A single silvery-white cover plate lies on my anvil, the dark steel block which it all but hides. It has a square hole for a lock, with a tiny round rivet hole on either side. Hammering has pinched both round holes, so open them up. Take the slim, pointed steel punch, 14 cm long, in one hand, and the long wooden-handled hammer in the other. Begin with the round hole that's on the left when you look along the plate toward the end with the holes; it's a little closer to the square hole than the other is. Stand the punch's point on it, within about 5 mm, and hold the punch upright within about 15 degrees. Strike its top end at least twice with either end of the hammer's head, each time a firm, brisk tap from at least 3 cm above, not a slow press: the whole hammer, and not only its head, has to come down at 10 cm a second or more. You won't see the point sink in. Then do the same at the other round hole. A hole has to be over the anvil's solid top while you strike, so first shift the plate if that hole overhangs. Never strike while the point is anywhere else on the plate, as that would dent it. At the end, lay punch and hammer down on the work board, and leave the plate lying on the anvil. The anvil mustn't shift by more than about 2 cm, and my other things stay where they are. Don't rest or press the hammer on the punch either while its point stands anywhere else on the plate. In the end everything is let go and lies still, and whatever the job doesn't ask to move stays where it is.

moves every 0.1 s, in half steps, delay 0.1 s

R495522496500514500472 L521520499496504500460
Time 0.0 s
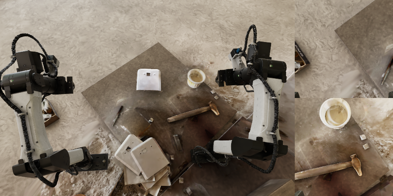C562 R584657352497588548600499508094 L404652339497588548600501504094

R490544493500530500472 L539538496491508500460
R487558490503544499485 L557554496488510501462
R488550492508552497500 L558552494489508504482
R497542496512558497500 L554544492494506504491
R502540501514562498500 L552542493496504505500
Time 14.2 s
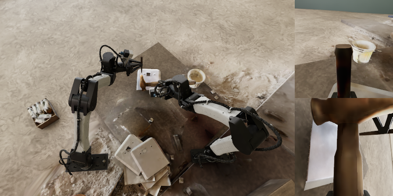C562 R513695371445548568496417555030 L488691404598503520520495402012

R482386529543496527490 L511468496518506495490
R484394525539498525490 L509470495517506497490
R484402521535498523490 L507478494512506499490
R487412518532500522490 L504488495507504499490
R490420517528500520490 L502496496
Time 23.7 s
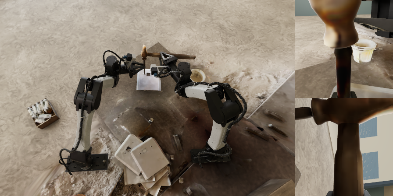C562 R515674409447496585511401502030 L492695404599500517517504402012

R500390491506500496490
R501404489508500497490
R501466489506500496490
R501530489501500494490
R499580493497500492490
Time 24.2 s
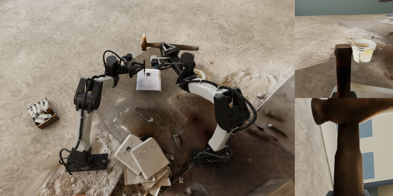C562 R515659409447492584513401498030 L492695404599500517517504402012

R499610493497500492490
R497630496499500493490
R497640496499500493490
R500632496501502494490
R502556492504502495490
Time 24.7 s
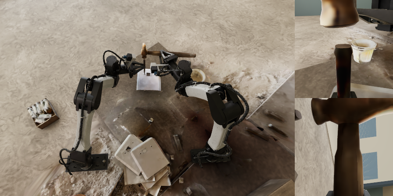C562 R515677409447494584512401501030 L492695404599500517517504402012

R501492489505500494490
R501464487502500492490
R501456487501500494490
R501428489503500495490
R500404491504500495490
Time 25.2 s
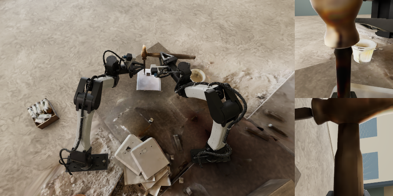C562 R515674408447496584511401502030 L492695404599500517517504402012

R500388491506500496490
R502402490506502496490
R508438473504500495490 L499470497
R515476458501500494490 L499440497
R518502447497500492490 L499410497
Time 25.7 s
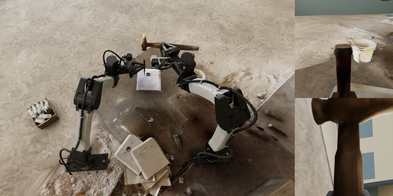C562 R515656407447492584513401498030 L492695404598501518518502402012

R515516454495500491490 L500410496
R518530442486498491490 L499388493511506496490
R522536431480496491490 L500364491518506495490
R528548416474494490490 L525374485523506493490
R528552412470494493490 L547382480530506492490
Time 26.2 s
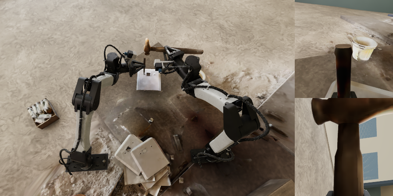C562 R520657397446499584510401505030 L492694405598507520520489403012

R527564418469494495490 L566406473533508491490
R527582424465494495490 L575426471533508491490
R517578449471494495490 L552424478534508489490
R516584457470494493490 L534438489532504488490
R513582462472496494490 L522452495532504488490
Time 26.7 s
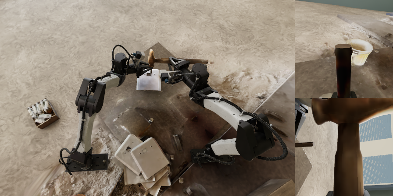C562 R524663385443511581508402519030 L504694401598508517518490402012

R515580458474496494490 L521462499533504487490
R510562465479496497490 L514464498530504488490
R508556473482496496490 L514458493530506488490
R508554479484496497490 L512448493527506489490
R508556479484496497490 L511448492527508489490
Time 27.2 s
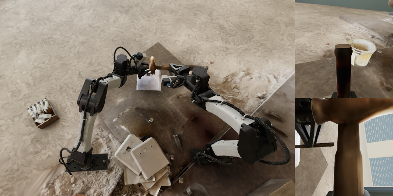C562 R525670380442520579507404529030 L504695402598507520520492402012

R506556478484498497490 L509448491527508489490
R506554478486498498490 L509448491527508489490
R506552478486496498490 L508450493525508490490
R504550478486496496490 L508454493522506490490
R505548480486496496490 L505460494519506491490
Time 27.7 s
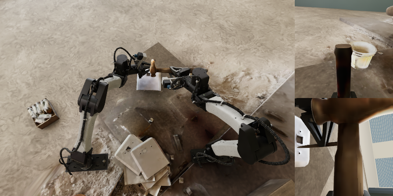C562 R526675379441524577506406534030 L505693402598504520520497402012

R504544482488498497490 L503470493516506494490
R504540482490498498490 L501478494511504496490
R503538484492498498490 L499488497505502498490
R503536484493498497490 L498494499
R505534485493498497490
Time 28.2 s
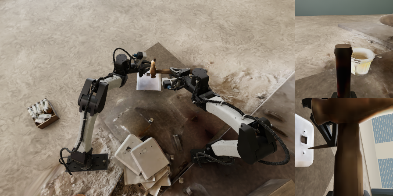C562 R526676379440526576506407536030 L506689401599500517517503402012

R505534485493500497490
R504528486495500497490
R502514492
hold
R498494499
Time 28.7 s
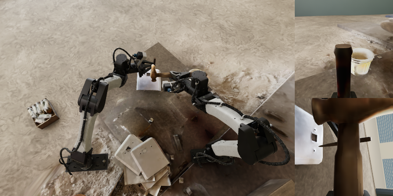C562 R527681377441529575504408539030 L506689401599500517517503402012

R498496499
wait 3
L504502506
L507504512
L509514513
L511528514
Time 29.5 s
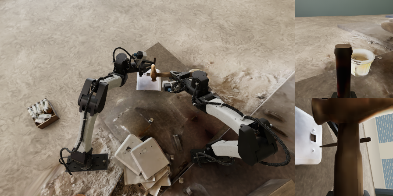C562 R527680376441529575504408539030 L506687402599499517517505402012

L508542511
L509550509493500501490
L508544506
L509534504
L509528504
